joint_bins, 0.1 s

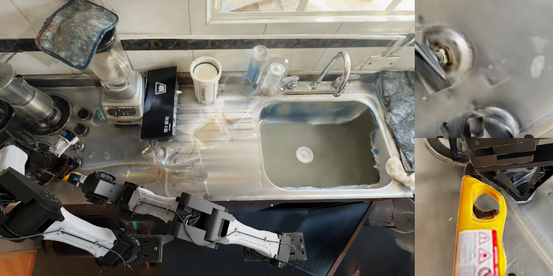R joints 71 142 105 3 0 0, 209 388 44, 26 79 -56, 95 -32 -1, 39. L joints 46 117 82 -51 15 76, 299 490 23, 23 -14 -96, -51 -86 1, 57. Camera 67 -14 841, 37 -1 -93, -1 -100 0

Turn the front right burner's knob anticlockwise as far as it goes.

128 128 128 128 128 128 0 128 128 128 128 128 128 156
